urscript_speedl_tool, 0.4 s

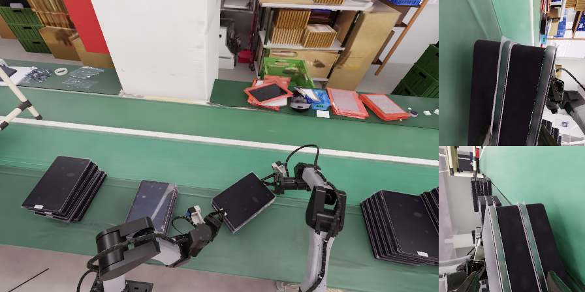R 233 813 481, -95 28 12, 29 96 7, 62. L 34 820 331, 56 32 76, 22 -95 24, 43. Camera 890, 2 75 66, 100 -3 0

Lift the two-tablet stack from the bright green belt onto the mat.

speedl(in_tool([-0.007, -0.005, -0.005, 0.00, 0.00, -0.01]), a=5) # right
rq_move(86) # right
speedl(in_tool([-0.011, -0.015, -0.008, 0.04, -0.03, 0.02]), a=5) # left
rq_move(167) # left
